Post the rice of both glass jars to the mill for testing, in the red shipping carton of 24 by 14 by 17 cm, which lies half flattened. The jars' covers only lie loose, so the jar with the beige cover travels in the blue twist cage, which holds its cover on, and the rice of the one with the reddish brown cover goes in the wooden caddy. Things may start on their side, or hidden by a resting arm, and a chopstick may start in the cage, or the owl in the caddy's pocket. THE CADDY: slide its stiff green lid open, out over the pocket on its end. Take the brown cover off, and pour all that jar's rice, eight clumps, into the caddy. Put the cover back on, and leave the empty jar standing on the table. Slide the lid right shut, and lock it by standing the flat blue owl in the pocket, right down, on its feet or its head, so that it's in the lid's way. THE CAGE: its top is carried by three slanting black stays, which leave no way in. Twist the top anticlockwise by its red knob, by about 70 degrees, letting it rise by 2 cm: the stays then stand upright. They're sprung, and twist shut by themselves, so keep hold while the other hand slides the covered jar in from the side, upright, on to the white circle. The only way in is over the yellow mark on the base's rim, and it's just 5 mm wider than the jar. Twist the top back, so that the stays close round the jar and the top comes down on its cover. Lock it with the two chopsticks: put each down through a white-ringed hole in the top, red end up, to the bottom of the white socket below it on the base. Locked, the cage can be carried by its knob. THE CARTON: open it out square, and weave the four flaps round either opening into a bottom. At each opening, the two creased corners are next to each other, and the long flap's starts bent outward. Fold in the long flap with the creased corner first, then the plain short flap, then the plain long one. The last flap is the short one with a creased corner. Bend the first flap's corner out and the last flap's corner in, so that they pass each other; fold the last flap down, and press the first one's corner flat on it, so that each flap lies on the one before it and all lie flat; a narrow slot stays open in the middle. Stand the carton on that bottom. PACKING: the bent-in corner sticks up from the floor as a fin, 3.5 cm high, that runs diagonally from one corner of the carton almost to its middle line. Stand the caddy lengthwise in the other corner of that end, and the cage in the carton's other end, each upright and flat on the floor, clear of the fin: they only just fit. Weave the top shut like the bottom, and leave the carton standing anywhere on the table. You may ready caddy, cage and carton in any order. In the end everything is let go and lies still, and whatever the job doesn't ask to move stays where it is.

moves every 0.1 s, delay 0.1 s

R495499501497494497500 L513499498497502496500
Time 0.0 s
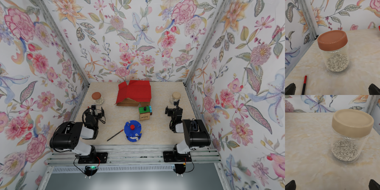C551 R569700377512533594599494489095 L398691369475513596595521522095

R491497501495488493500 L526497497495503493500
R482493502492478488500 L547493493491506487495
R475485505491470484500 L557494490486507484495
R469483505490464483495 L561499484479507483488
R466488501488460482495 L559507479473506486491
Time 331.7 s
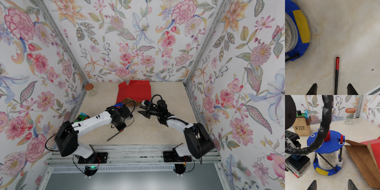C551 R492674354407523529530501595041 L457702330499600510562508422039

L491509489489500503500
L493505491493500502500
L493504493494500502500
L493504494495500503500
L492504495495499503500
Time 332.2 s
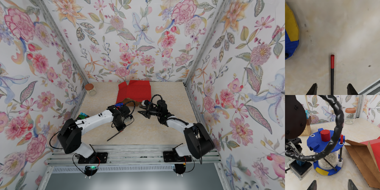C551 R492674354407523529530501595041 L457704328499600501561501421039

L492504495495499503500
L492504495496499503500
L492504495496499503500
L492505495496499503500
L492504495496499503500
L492505495496499503500
L492504495496499503500
L492504495496499503500
L492505496496499503500
L492505495496499503500
L492504495496499503500
L492504495496499503500
L492505495496499503500
L492505495496499503500
L492504495496499503500
L492504495496499503500
L492504496496499503500
L492505495496499503500
L492505495496499503500
L492505495496499503500
L492504496496499503500
L492505495496499503500
L493504496496499503500
L494504496496499503500
L494504496496499503500
L494504496496499503500
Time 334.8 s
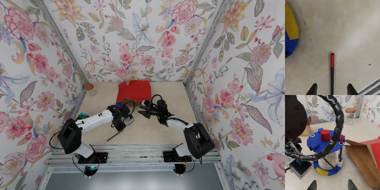C551 R492674354407523529530501595041 L456704328499600500561501421039

L495504496497499502500
L495504497497499502500
L495519497497500502495
L495534498497501502495
L494542497497501502491
L495542498497500502493
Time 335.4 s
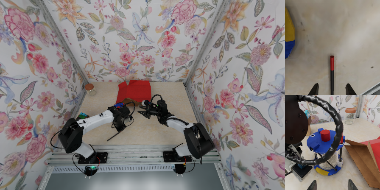C551 R492674354407523529530501595041 L456709327498600499561501421034

L498532501499500500492
L500526502500500500495
L498520501499499500495
L496517499
L494514496497499502500
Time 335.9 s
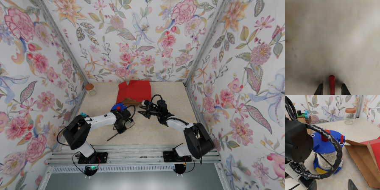C551 R492674354407523529530501595041 L456718328498600499560501420023

L493513494497499502500
L492513493496499503500
L492513493496499503500
L492513493496500503500
L492513494496499503500
L492513493496499503500
L492513493496499503494
L492513493496499503494
L491513494497499503489
L490512494496499503490
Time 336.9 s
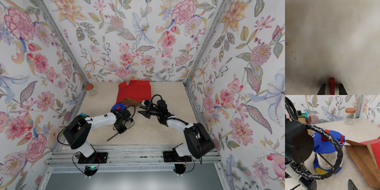C551 R492674354407523529530501595041 L456718328499600499560500420016

L490512493496499503493
L490512493496499504495
L490512493496499504495
L490512493496499504495
L490512493496499504495
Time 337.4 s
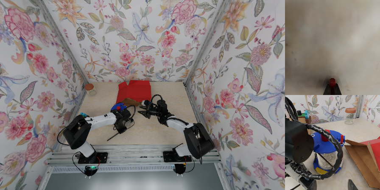C551 R492674354407523529530501595041 L457718328499600499560500420006

L490512493496499504504
L490512493496499504500
L491510494497499503500
L492509495497499503500
L492500495497499503500
L492492495497499503500
L496476495498498498500
L500461495498497493500
L511449498500495481500
L518445499501493471500
L523446503503492462500
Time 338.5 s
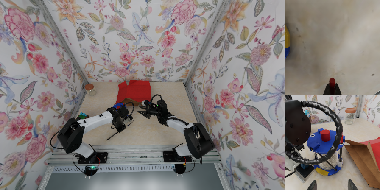C551 R492674354407523529530501595041 L458708328509600501563495422006

L527446508504492457500
L526443517508493455500
L526438526512494453500
L520431532517496455500
L515425534520498457500
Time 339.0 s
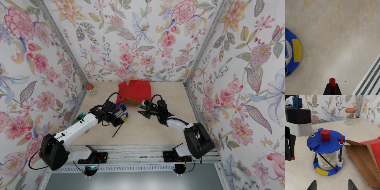C551 R492674354407523529530501595041 L463687335555582515564471429006

L506421533524500461500
L498420531527501464500
L487420526531502468500
L479418521535502471500
L470420513540503477500
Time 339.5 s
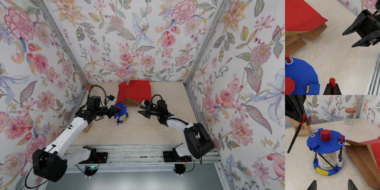C551 R492674354407523529530501595041 L459662349580545540556467424006

L463423506543503482500
L463441498541503490500
L466458492538503495500
L482481489527504499500
L494495490518505500500
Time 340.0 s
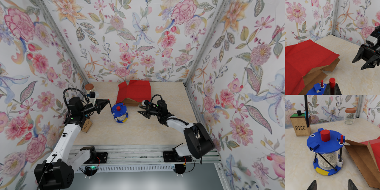C551 R492674354407523529530501595041 L442644354582510556557491418006

L503501492511505500500
L503503494507504500500
L502502496504502500500
L501501497503502500500
L500500498
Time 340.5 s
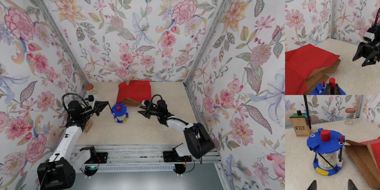C551 R492674354407523529530501595041 L441646352584505554554497416006

L500499498
L500498498
L500498498
L500498499
L500498499
L500498499
L500498499
L500498499
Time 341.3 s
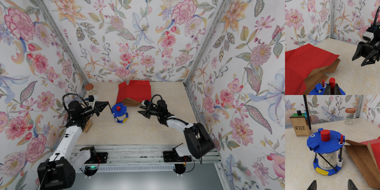C551 R492674354407523529530501595041 L442647352584505554554498416006

L500498499
L500498499
hold
hold
hold
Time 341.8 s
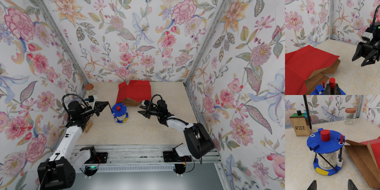C551 R492674354407523529530501595041 L442646351585504553553500415006

hold
L500502501498500500500
L502503502
L503504503498501500500
L503505503497502500500
L503503502
L503501501
L503499499
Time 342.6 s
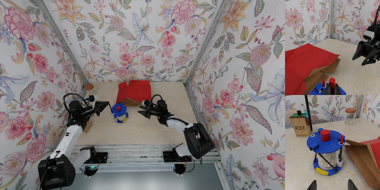C551 R492674354407523529530501595041 L442648352585505553553497415006

L503499499
L503499499
L503498499
L503499500
L502499500
L502499500
L502499500
L503498499
L503498499
L502498500
L502498500
L502498500
L502498500
L502498500
L502498500
L502497500
L500503503499500500500
L498510507496499499500
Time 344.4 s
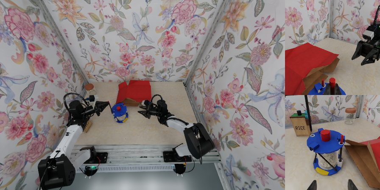C551 R492674354407523529530501595041 L442649353585506552552496415006

L497513509494499499500
L497514509494499499500
L498511507495499499500
L498509505496500499500
L498509505496499499500
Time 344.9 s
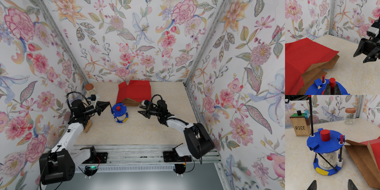C551 R492674354407523529530501595041 L442653355585508551552489415006

L498511507496499500500
L498508506497499500500
L498506505
L498500501501498501500
L499495499503498501500
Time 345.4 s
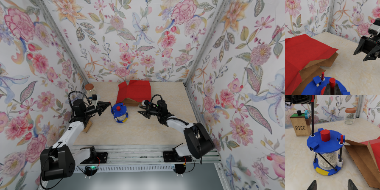C551 R492674354407523529530501595041 L442656356586510550551485415006

L498495499503498501500
L498495499503498501500
L498496500502498501500
L498497500
L498497500
L498497500
L499497500
L499497500
L499497500
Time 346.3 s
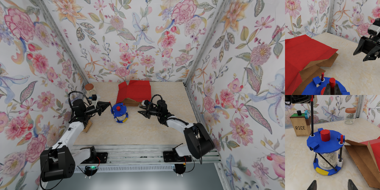C551 R492674354407523529530501595041 L442655356586510550551486415006

L498497501
L498497501
L498497501
L499497501
L499500497505498500500
L499504494507498500500
L499508491509498499500
L499510490510498499500
L499509490509498499500
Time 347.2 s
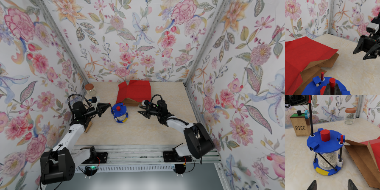C551 R492674354407523529530501595041 L442657354586507551552491415006

L499507490510498499500
L499508492509498499500
L499514494507499498500
L499519497504499498500
L499523499
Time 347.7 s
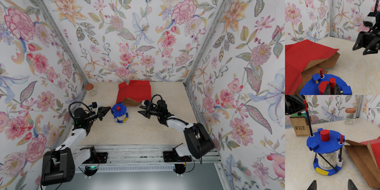C551 R492674354407523529530501595041 L442662351585502553553499415006

L499523499
L499522498
L499518498503499500500
L499514498503499500500
L499511498503500500500
